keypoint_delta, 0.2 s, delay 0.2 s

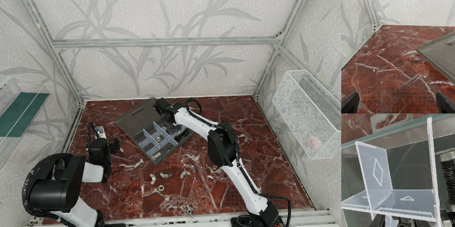R 5 772 594, 4 90 43, 52 35 -78, 32. L -330 735 489, -32 35 88, 95 7 31, 93. Camera 816, 0 74 67, 100 0 0

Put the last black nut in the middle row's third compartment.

R499480494496497506501502498 L500500500500500500500500500
